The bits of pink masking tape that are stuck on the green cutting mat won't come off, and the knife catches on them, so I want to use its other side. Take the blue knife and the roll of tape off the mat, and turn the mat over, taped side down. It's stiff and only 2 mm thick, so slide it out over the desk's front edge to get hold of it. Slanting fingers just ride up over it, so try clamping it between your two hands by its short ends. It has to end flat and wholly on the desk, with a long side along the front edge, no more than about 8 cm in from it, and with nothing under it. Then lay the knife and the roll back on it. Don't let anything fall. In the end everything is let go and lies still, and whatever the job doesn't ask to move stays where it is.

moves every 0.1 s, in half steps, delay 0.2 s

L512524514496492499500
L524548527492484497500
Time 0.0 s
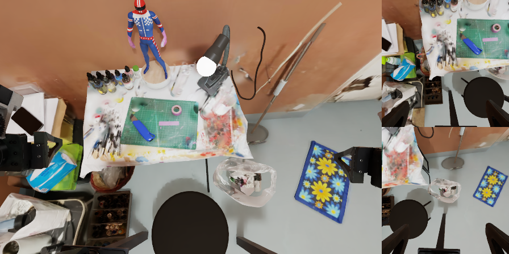C565 R593600280498588548600502501094 L416600286502586551600500496094

L532562538491478496500
L530566548492472497491
L525564555494466499491
L523562555496466499495
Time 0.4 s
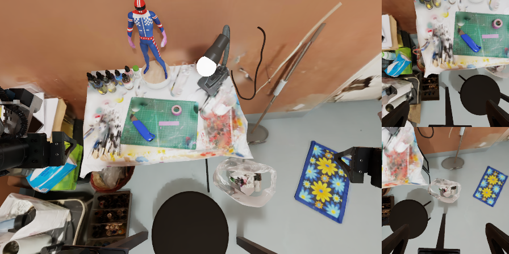C565 R593600280498588548600502501094 L421607288502589545600498500092

L524562557496464497495
L524564557496464497495
L525564553496464497500
L527566554496466499495
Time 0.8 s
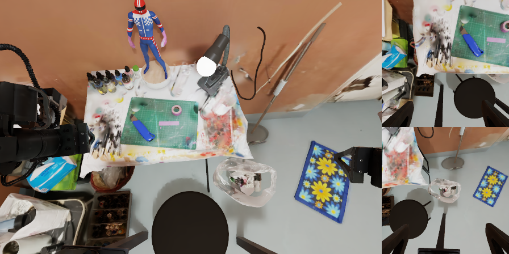C565 R593600280498588548600502501094 L427619295497592539599497515081

L527568552496464499495
L528566550496466499500
L528570548494466499495
L530572548492466499495
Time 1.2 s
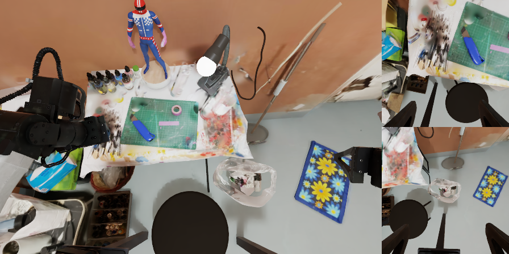C565 R593600280498588548600502501094 L432630302494594533596496528077

L528568546492468499500
L530566548494468499495
L533556555498468500495
L535548557500468500500
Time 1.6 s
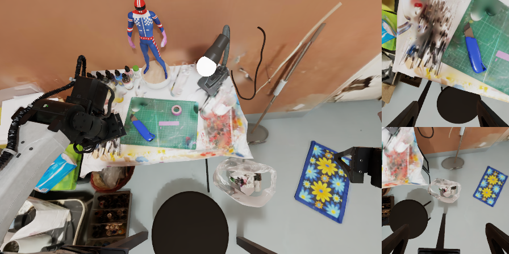C565 R593600280498588548600502501094 L437643307491597524591499542070

L535552557498468500495
L533556553496468499495
L530554546496470499500
L523538532498478502500
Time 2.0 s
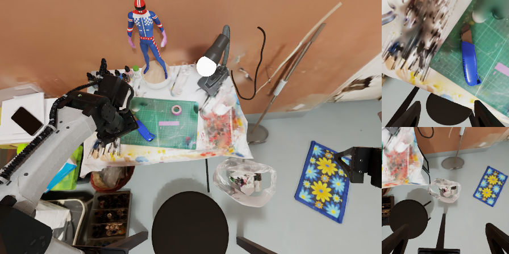C565 R593600280498588548600502501094 L443653315489598519584499554063

L519528528500484502500
L519522528502490502500
L519524528502492502500
L518526524
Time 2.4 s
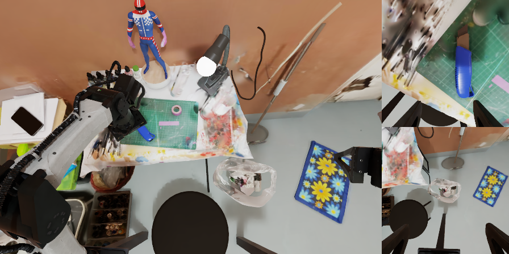C565 R593600280498588548600502501094 L446659319489598516579499561063

L515524519
L513518519
L511516518
L511516518
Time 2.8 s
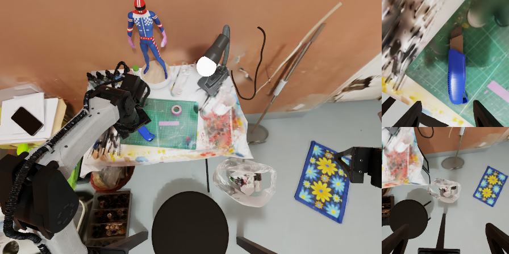C565 R593600280498588548600502501094 L449662322489598515578499562063

L511516516
L512516514
L508512512
L506508509
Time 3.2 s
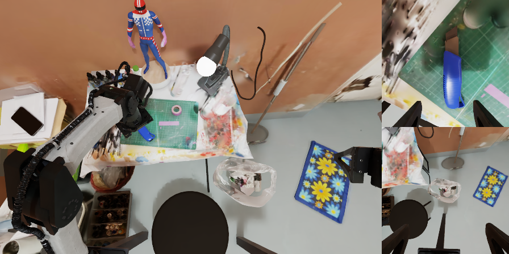C565 R593600280498588548600502501094 L450664323489598516578499563063

L503504507
L503504507
L503504505
L503504505
L503504507
L503504505
L503504505
L503506505
L503506505
L503506505
L501506504
L503506505
L501504504
L499504504
